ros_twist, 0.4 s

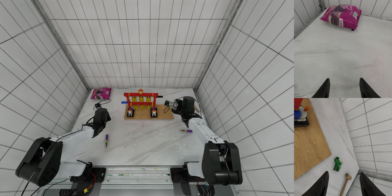R 426 -267 166, 83 18 -52, 55 -32 77, 51. L 375 285 95, 77 30 -56, 37 -93 1, 51. Camera -47 -62 794, 64 1 -77, 0 -100 -1

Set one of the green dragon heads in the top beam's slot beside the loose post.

right_twist: {linear: {x: 0.050, y: -0.048, z: -0.022}, angular: {x: 0.21, y: 0.44, z: -0.25}}
right_gripper: {position: 0.052}
left_twist: {linear: {x: -0.036, y: 0.099, z: -0.034}, angular: {x: -0.24, y: 0.34, z: 0.38}}
left_gripper: {position: 0.051}
